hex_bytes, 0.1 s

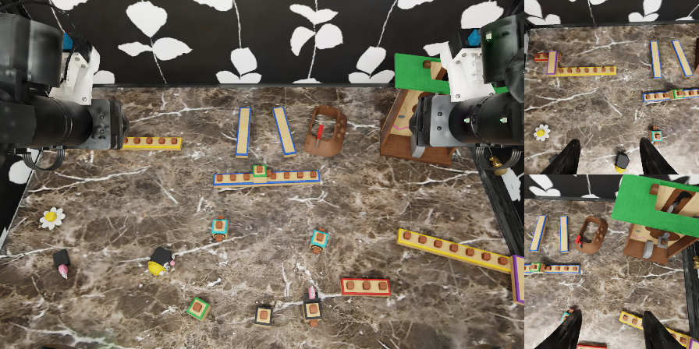R 260 403 342, -4 78 62, 100 3 2, 57. L -246 406 343, 4 78 62, 100 -1 -5, 56. Camera 712, -1 85 53, 100 1 0

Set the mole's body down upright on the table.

8017D97C87F97BD7F76697FF8207CB8057B67FA65A
